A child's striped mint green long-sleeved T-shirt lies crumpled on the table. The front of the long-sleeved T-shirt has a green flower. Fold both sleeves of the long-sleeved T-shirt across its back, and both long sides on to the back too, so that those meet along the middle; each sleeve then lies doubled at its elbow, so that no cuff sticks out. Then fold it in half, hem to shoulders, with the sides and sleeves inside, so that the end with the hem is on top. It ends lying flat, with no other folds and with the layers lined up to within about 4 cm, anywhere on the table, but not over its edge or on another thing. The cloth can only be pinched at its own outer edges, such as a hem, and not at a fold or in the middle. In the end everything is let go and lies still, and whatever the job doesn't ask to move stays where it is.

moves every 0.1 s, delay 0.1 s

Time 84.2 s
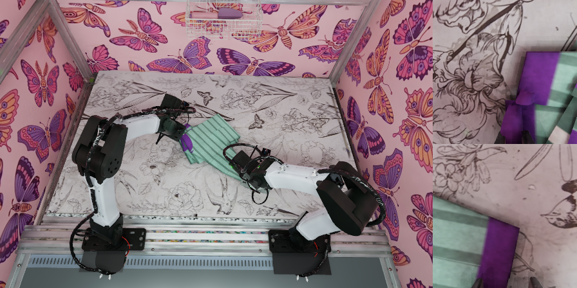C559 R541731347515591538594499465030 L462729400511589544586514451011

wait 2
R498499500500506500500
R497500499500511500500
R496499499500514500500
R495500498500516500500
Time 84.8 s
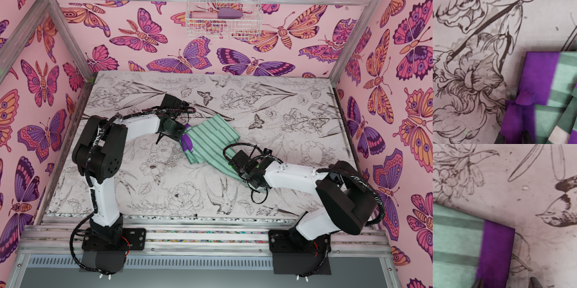C559 R541731347517591537591500459030 L462729400511589544586514451011

R496500497499512500500
R498500498499507499500
R499500498499504499500
R499501498
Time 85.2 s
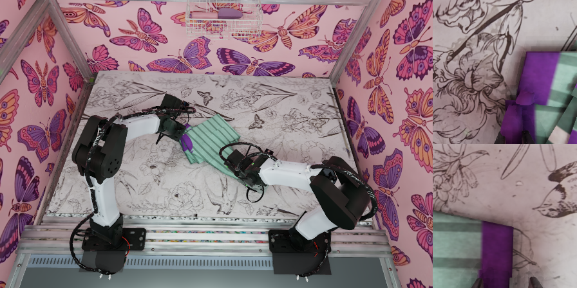C559 R540731347520591536586501449030 L462729400511589544586514451011

R498501499
R498501499
R498501499
hold
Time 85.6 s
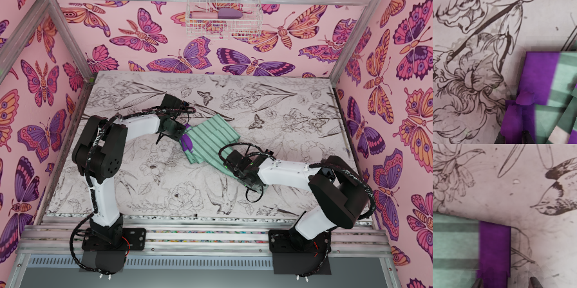C559 R540731346521591535585500448030 L462729400511589544586514451011

hold
hold
hold
R500500500500499500469
